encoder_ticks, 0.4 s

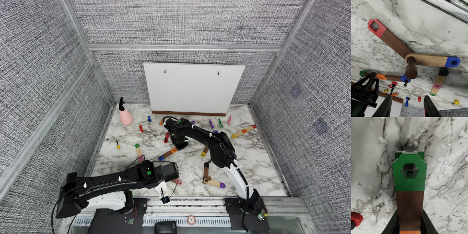R joints 46 137 119 -71 -1 103, 323 37 30, 0 2 -100, -84 -55 -1, 26. L joints -71 64 50 -64 -20 89, 122 133 126, 40 -6 -92, -32 93 -20, 43. Camera -124 59 886, 64 0 -77, 0 -100 0
2574,3612,3398,1245,2039,3215,26,1237,2779,2612,1322,1816,3063,43

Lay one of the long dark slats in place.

2579,3618,3384,1263,2039,3219,0,1237,2778,2612,1322,1816,3063,44
